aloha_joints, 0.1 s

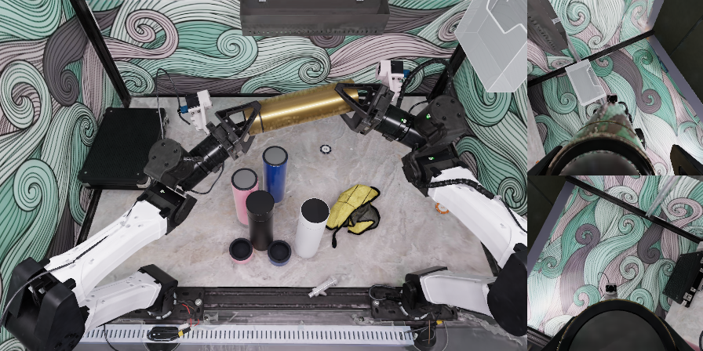R joints 16 70 50 35 -48 79, 308 -95 409, 43 88 19, 44 -2 -90, 64. L joints -32 58 37 40 19 -76, 265 71 399, 58 -76 30, -45 1 89, 88. Camera -176 46 858, 55 1 -83, 1 -100 -1
[-0.562, 1.017, 0.644, 0.691, 0.338, -1.331, 0.89, 0.282, 1.220, 0.871, 0.617, -0.840, 1.370, 0.65]

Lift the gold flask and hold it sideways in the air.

[-0.533, 1.029, 0.616, 0.733, 0.396, -1.218, 0.90, 0.275, 1.211, 0.853, 0.654, -0.858, 1.373, 0.48]
